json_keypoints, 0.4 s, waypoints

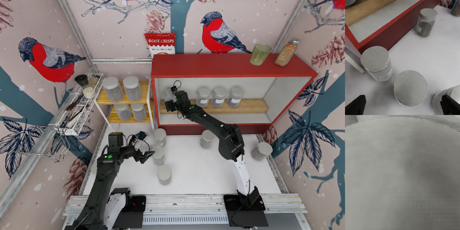R 554 63 224, 81 38 -44, 43 -90 1, 91. L 238 195 198, 51 -69 -51, -80 -60 1, 92. Camera -123 66 883, 65 0 -76, -1 -100 0
{"right": {"points": [455.9, 17.3, 276.8, 530.0, 112.8, 223.4, 577.4, 12.7, 224.8]}, "left": {"points": [176.4, 278.2, 259.0, 192.7, 161.6, 198.6, 282.3, 228.4, 197.2]}}

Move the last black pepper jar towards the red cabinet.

{"right": {"points": [392.4, -12.7, 334.8, 459.1, 94.3, 294.3, 517.9, -0.8, 294.2]}, "left": {"points": [184.6, 311.6, 284.8, 248.6, 210.5, 228.1, 304.9, 307.1, 229.7]}}
